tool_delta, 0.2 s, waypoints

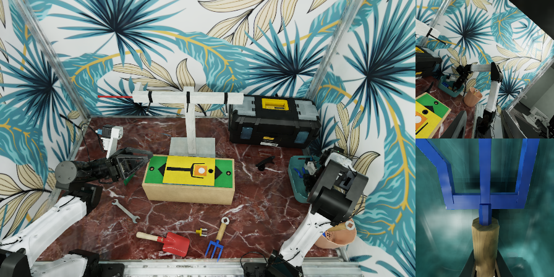R 452 876 419, 1 100 1, 100 -1 1, 20. L -162 526 348, 96 -21 16, -1 -60 -80, 43. Camera 896, 1 78 62, 100 -2 0

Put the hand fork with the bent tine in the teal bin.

R500500500500500500515 L500500500500500500501
